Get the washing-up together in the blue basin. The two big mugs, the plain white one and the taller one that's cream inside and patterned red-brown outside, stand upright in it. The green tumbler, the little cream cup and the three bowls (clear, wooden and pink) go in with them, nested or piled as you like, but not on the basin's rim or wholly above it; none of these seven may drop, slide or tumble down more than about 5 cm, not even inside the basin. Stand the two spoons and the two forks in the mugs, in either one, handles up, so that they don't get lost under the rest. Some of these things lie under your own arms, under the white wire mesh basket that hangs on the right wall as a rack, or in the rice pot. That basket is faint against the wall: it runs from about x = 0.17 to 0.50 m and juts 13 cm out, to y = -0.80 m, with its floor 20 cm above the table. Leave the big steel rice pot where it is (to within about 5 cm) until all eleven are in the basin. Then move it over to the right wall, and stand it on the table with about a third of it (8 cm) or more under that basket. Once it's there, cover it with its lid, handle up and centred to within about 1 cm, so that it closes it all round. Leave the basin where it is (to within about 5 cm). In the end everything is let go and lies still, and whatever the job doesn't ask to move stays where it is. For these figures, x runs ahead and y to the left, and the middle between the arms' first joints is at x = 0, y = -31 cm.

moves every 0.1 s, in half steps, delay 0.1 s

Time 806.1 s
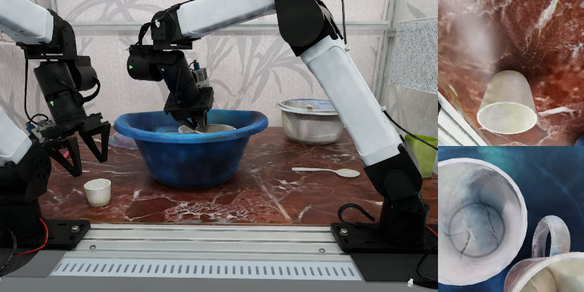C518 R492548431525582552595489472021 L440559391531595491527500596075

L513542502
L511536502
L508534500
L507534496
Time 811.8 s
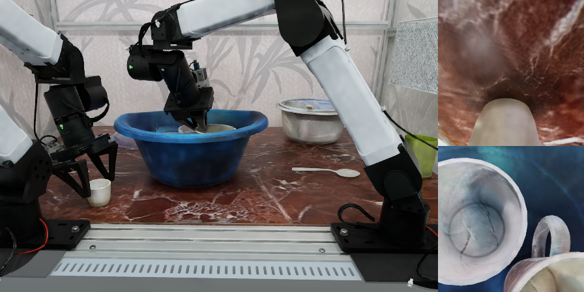C518 R492548431525582552595489472021 L443569390531595491526501596075

hold
hold
L493476495
L484454493496504501500
L482434500498502500500
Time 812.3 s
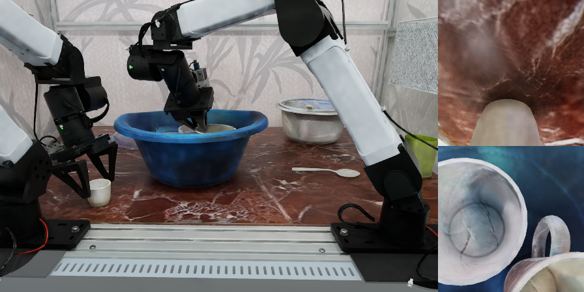C518 R492548431525582552595489472021 L442568389530595489526503597075

L482424510504502499500
L486446503
L491468494
L496484489498506500500
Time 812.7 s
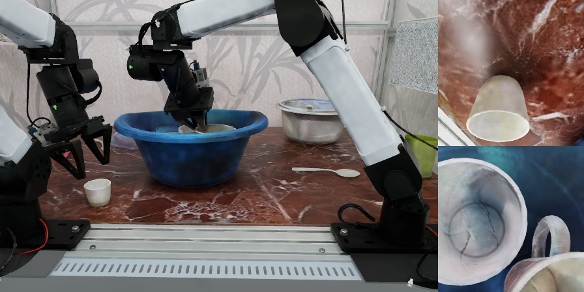C518 R492548431525582552595489472021 L441560391531595491525501597075

L497488495
L498488498
L498488502
L498488502
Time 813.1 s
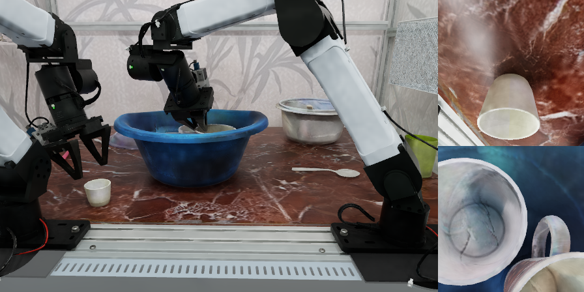C518 R492548431525582552595489472021 L440559390531595489526502597075

L499492504
L500496502
hold
hold
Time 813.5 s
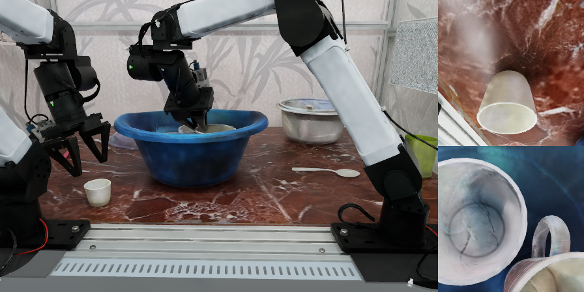C518 R492548431525582552595489472021 L440558390531595490527501596075

L507516503
L511530504502498500500
L513542503
L513542502
L511538502
L509534502
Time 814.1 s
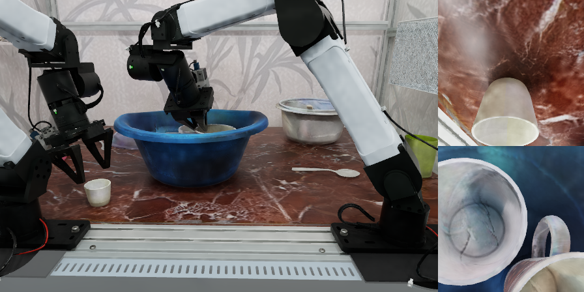C518 R492548431525582552595489472021 L442562391531595491528500596075

L508534498
L507532496
L507530494
L507530494496496501500
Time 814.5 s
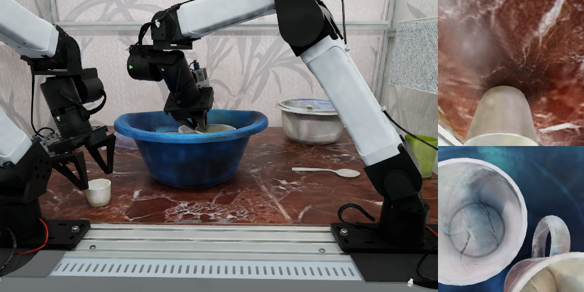C518 R492548431525582552595489472021 L442566390531595492527499596075

L505526495
L503522495
L501518496
L501516496
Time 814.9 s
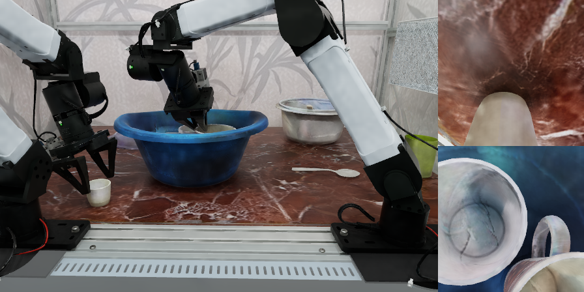C518 R492548431525582552595489472021 L443567390531595492527499596075

L501514494
L501514494
L501514494
L501512494
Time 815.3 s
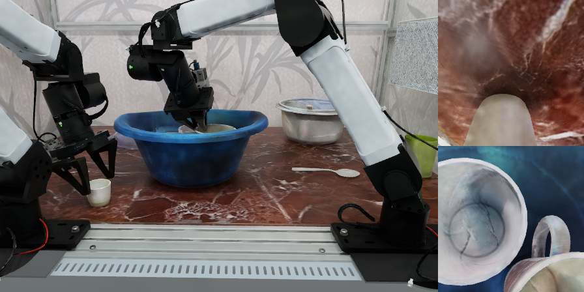C518 R492548431525582552595489472021 L443568390531595491526500596075

L502506498
hold
hold
hold
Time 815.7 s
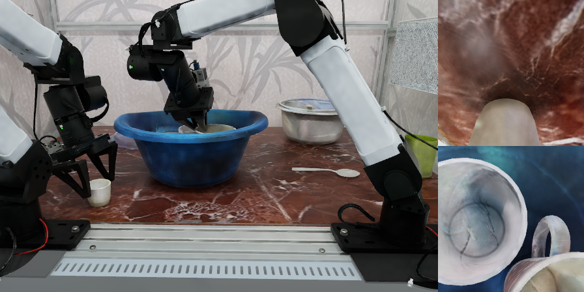C518 R492548431525582552595489472021 L443569390531595491525501597075

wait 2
L493478495498504500500
L484454493496504501500
L482436500
L480424510502502500500
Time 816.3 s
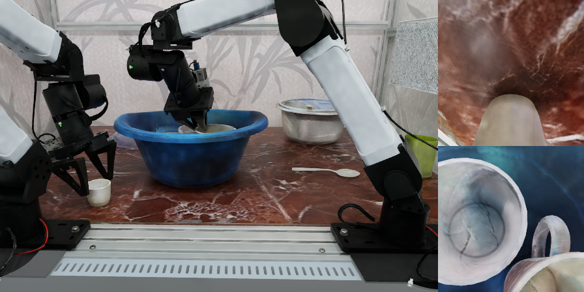C518 R492548431525582552595489472021 L442565390530595490525502597075

L486446503
L490468492
L495486487
L496488493
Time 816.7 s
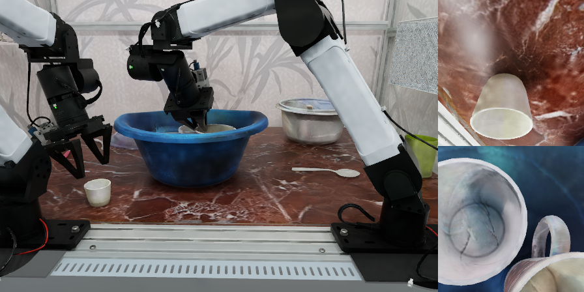C518 R492548431525582552595489472021 L441560391531595490525503597075

L498490498
L496488501
L496490503
L498492502
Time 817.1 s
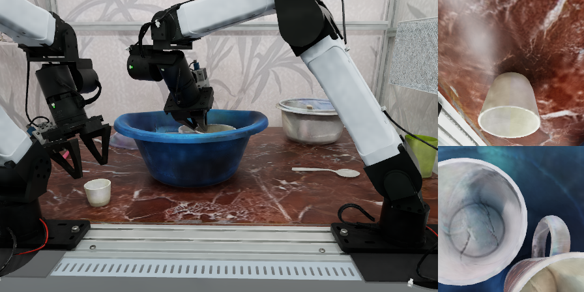C518 R492548431525582552595489472021 L440559390530595489526503597075

L500496502
hold
hold
hold
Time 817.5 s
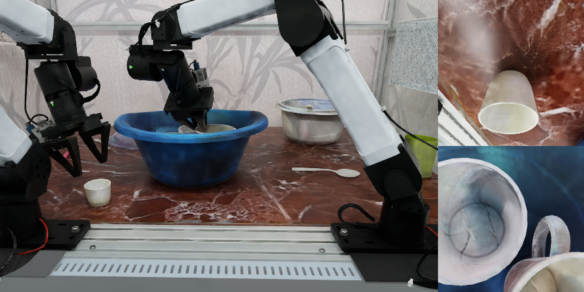C518 R492548431525582552595489472021 L440558390531595490527502596075

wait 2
L507518503502498500500
L511532504
L513542503504496499500
L511540502
L509536502
L509530502500496500500
